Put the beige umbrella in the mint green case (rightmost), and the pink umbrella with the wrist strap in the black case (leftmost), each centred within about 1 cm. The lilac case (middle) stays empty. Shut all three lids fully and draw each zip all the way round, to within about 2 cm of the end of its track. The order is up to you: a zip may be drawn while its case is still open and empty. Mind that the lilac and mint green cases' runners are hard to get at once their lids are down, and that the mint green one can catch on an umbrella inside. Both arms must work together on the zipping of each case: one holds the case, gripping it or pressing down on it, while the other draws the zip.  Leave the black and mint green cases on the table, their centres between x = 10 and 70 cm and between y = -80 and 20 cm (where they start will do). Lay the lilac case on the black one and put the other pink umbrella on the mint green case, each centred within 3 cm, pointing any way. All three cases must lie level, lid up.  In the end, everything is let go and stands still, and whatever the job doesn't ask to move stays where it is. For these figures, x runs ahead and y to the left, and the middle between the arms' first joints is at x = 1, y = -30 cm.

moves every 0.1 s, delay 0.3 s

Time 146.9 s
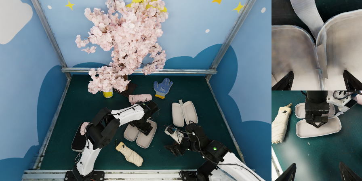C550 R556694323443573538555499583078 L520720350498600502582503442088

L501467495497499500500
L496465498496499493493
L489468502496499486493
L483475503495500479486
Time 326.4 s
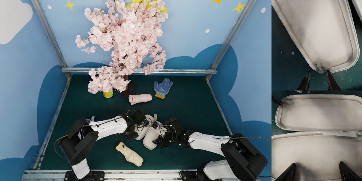C550 R544719339448580532553501585079 L506717343505597523542519411028

R543550455477504478500 L503498507503505497500
R543550455477504478500 L503498506503503497500
R543550455477504478500 L503498506503502497500
R543550455477504478500 L503498506503501497500
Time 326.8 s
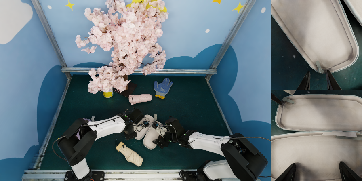C550 R544719339448579532553501585079 L506717344509597523533519407028

R543550455477504478500 L503498506502500497500
R543550455477504478500 L503498506502500497500
R543550455477504478500 L503498506502500497500
R543550455477504478500 L501496503502500497500
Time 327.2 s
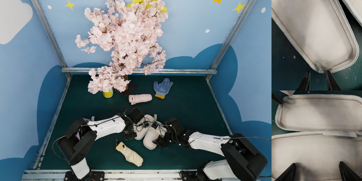C550 R544719339448579532553501585079 L506717344510597523531519407028

R543550455477504478500 L500495501503500497500
R543550455477504478500 L500486501503500497500
R543550455477504478500 L500477501502500497500
R543550455477504478500 L501470501502500497500
R543550455477504478500 L505464502502501496500
R543550455477504478500 L511466501497496491500
R543550455477504478500 L514471499492490487500
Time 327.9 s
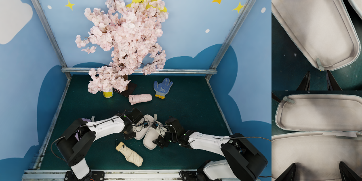C550 R544719339448579532553501585079 L504716344508597524532520407028

R543550455477504478500 L515476495487486484500
R543550455477504478500 L518479492485484482500
R543550455477504478500 L521480490483483480500
R543550455477504478500 L522481490482482480500
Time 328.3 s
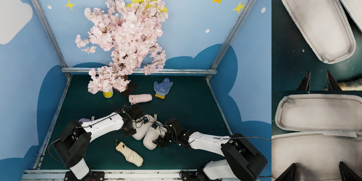C550 R544719339448579532553501585079 L505709346510597523538517409028

R543550455477504478500 L522481490482482480500
R543550455477504478500 L523481490481482480500
R543550455477504478500 L523482490481482480500
R543550455477504478500 L524481491481482479500
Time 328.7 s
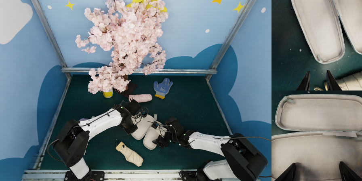C550 R544719339448580532553501585079 L508705345520597513555500416028

R543550455477504478500 L524480491481482479500
R543550455477504478500 L525479492482482479500
R543550455477504478500 L522480494487487483500
R543550455477504478500 L519482496492493486500
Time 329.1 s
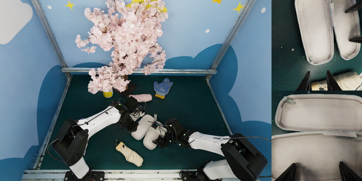C550 R544719339448580532553501585079 L511702344533594502570477432028

R543550455477504478500 L516484498496497489500
R543550455477504478500 L514485499498499491500
R543550455477504478500 L513486500499500491500
R543550455477504478500 L513486500500501492500
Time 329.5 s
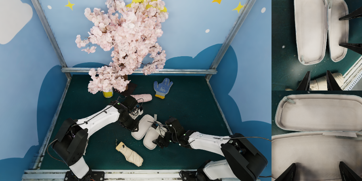C550 R544719339448580532553501585079 L513701342540592497575466444028

R543550455477504478500 L511487501500501493500
R543550455477504478500 L508489501501501495500
R543550455477504478500 L505492501501501496500
R543550455477504478500 L502495500
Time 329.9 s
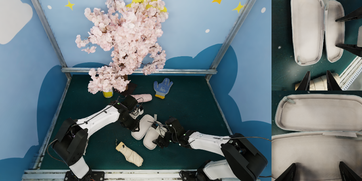C550 R544719339448580532553501585079 L515700342543590496574462445028

R543550455477504478500 L500497500
R543550455477504478500 L499498500
R543550455477504478500
R543550455477504478500
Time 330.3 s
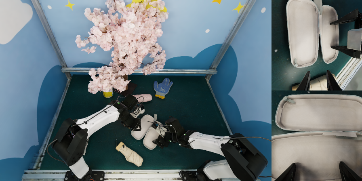C550 R544719339448580532553501585079 L517698342547588495572459445028

R543550455477504478500
R543550455477504478500
R543550455477504478500
R543550455477504478500
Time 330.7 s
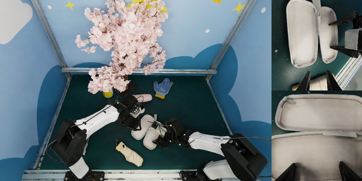C550 R544719339448579532553501585079 L517697342548588496572458444028

R543550455477504478500
R543550455477504478500
R543550455477504478500
R543550455477504478500
R543550455477504478500
R543550455477504478500
R543550455477504478500 L498503500498492502500
R543550455477504478500 L496506500497484503500
R543550455477504478500 L495507501495477503500
R543550455477504478500 L496506502495474503500
R543550455477504478500 L497505503495473503500
R543550455477504478500 L498506503495472503500
R543550455477504478500 L498507502495472504500
